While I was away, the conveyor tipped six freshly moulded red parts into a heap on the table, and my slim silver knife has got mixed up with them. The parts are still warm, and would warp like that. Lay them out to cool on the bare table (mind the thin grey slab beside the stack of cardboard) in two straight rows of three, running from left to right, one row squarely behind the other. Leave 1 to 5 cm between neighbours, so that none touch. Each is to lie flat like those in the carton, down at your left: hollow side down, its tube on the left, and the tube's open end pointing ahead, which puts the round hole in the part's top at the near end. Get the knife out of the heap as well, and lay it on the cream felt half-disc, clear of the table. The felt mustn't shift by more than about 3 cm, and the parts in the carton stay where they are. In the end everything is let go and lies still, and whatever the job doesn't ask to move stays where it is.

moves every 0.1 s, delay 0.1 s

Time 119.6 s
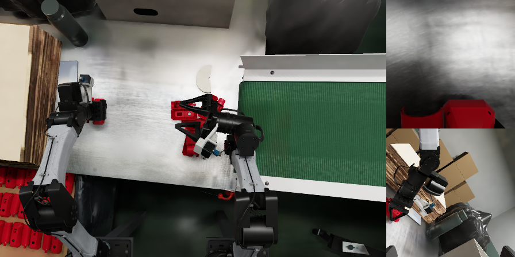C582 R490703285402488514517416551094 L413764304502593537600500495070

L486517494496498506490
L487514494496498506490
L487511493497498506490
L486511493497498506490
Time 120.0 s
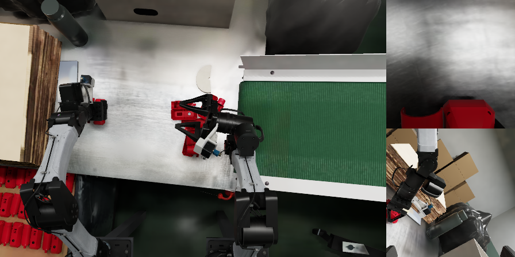C582 R490703285402488514517416551094 L413766304502593537600500495070

L487511493496498506490
L487509494497498506490
L488508495497499505490
L491506495497499504490
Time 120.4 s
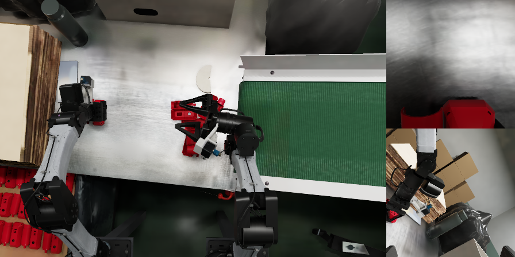C582 R490703285402488514517415551094 L412767304500593536600502496070

L495504496498500502490
L499502497
L501501498
L501500498
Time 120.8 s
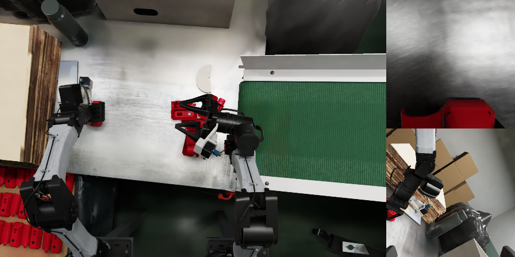C582 R490703285402488514517415551094 L410768303497594535600505496070

L501500498
L501500498
L501500498
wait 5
L500500498499500500518
L500500498499500500518
L501500499499500500513
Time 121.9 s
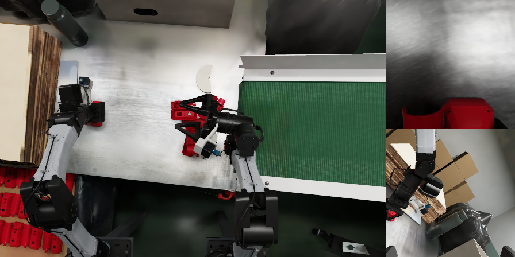C582 R490703285402488514517415551094 L409768303496594535600505497085

L504501499
L504501499
L503501499
L502501499
L501501499
L502490497
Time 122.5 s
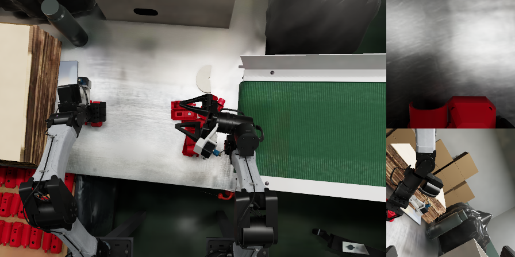C582 R490703285402488514517415551094 L409768303496594534600505497086

L502479495
L507464494500503500500
L511450495502507500500
L522450504505514498509
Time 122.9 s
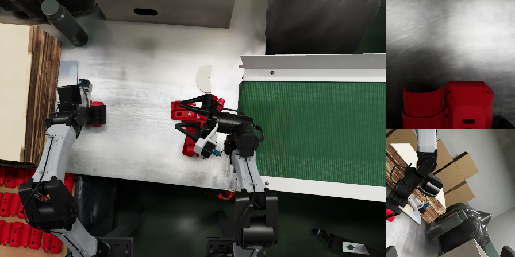C582 R490703285402488514517415551094 L410767297498597526600504494086

L530454514508521497509
L536465518509525495505
L540475516508528494500
L540480514507528493500
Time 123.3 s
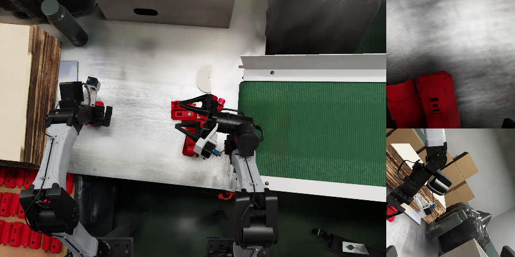C582 R490703285402488514517415551094 L418760299505596527597502477094

L541482515508529493500
L541486514508529493500
L542491512507529492500
L543492510507529492500
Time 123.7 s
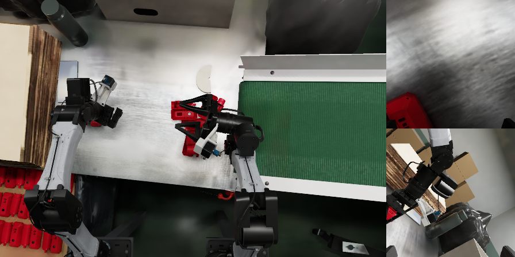C582 R490703285402488514517415551094 L431756301519595526585497448094

L543490510507529491500
L543488509508529491500
L544487509509529490500
L544487506510529490500
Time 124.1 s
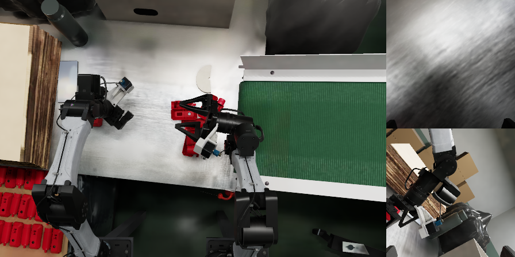C582 R490703285402488514517415551094 L442755301532592521567494426094

L544487504510529489500
L544487503510529488500
L544486503510528488500
L543485502511527488500
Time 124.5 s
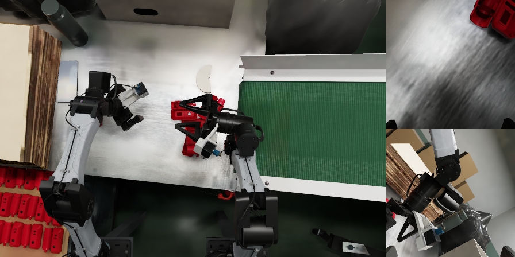C582 R490703285402488514517415551094 L453754301542589516547493412094

L540485501510525488500
L533486501509520489500
L528487502509517489500
L523489502508514490500
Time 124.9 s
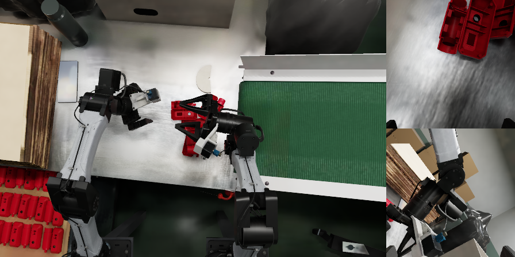C582 R490703285402488514517415551094 L463751299552585509524496403094

L521489503507512491500
L520489504507511491500
L519489504506510492500
L516490505506507492500
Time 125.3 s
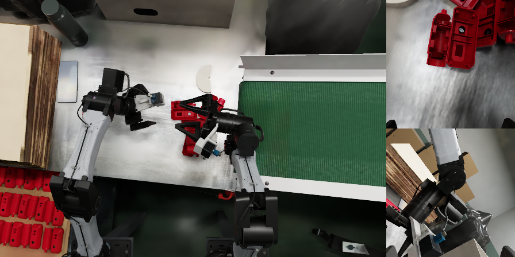C582 R490703285402488514517415551094 L467750298557582506514498401094

L516490505505507493500
L516491504505507493500
L516491505505507492500
L514492505505505493500
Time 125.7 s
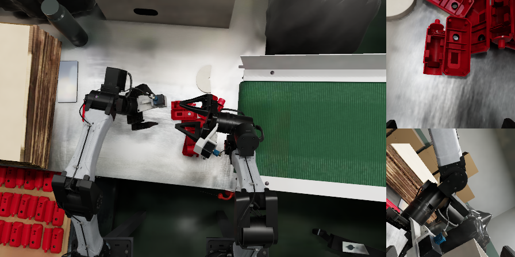C582 R490703285402488514517415551094 L469750298559581504508500400094

L511492506504503494500
L509492506504502494500
L509492506504502494500
L508492507504502494500
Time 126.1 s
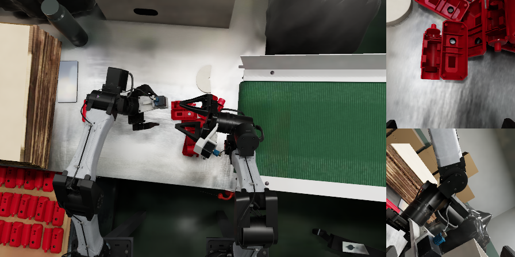C582 R490703285402488514517415551094 L470750297559580504506500400094

L508492507504501495500
L507493507504501496500
L505495507503500497500
L504496505503500498500
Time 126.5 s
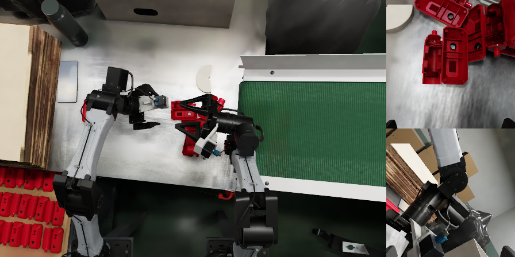C582 R490703285402488514517415551094 L471749298562578504505501400094

L502498503
hold
hold
L499501498
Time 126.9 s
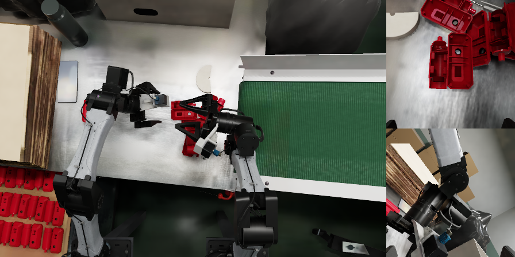C582 R490703285402488514517415551094 L472747300563577507505504400094

L499502498
L499502498
L499502498
L499501498
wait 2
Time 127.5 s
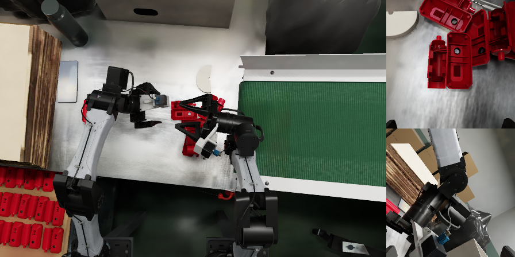C582 R490703285402488514517415551094 L472748299563577506505504400094

hold
hold
L502503502498501498490
L506508503496501495490
L511518505493502490494
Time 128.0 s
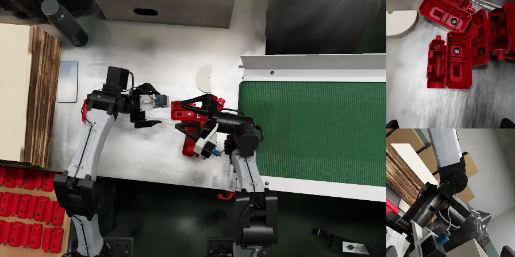C582 R490703285402488514517415551094 L473748299564577506505503400088

L515527506489502487500
L518530504489502488500
L520526502491502489500
L521518500495501492500
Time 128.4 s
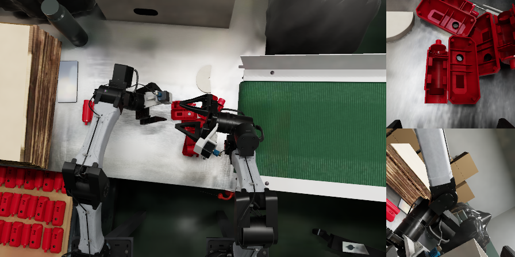C582 R490703285402488514517415551094 L477757301570571498503494400085

L523512502499500494500
L519507503500500496500
L516510501500500497500
L512512501
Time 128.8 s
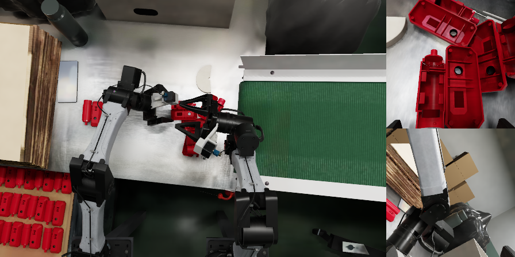C582 R490703285402488514517415551094 L483761301573568496502492400085

L511515501
L509515501
L508514501
L509515499
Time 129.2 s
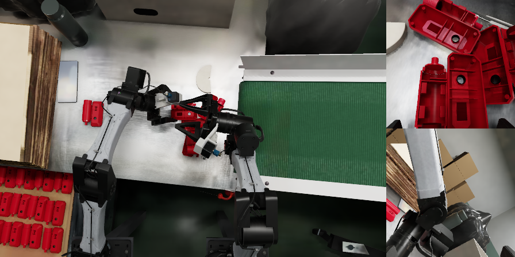C582 R490703285402488514517415551094 L486762301574567498503493400085

L508516499
L508517499
L506515499
L503513499
